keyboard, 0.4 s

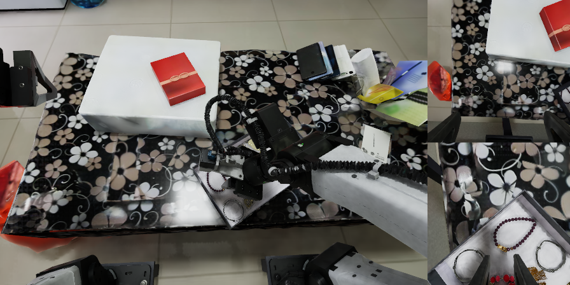R 38 493 153, -52 85 6, 13 1 99, 26. L -288 252 209, -3 89 45, 100 -1 8, 94. Camera 566, 1 89 46, 100 -2 0

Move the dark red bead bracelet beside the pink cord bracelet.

R> f12 x1
